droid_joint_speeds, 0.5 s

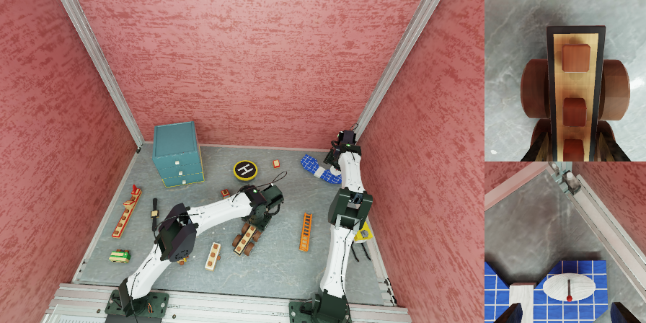R joints -13 149 144 -56 10 21, 590 -471 89, 42 -28 -86, -58 -81 -2, 74. L joints -55 134 118 -65 -5 -25, 290 -90 60, 14 -7 -99, -51 -86 -1, 44. Camera -78 -48 896, 63 3 -77, 6 -100 1

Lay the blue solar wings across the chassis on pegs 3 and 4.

[-0.01, 0.07, 0.03, 0.04, 0.00, -0.01, 0.21, 0.00, 0.00, 0.00, 0.00, 0.00, 0.00, 0.52]
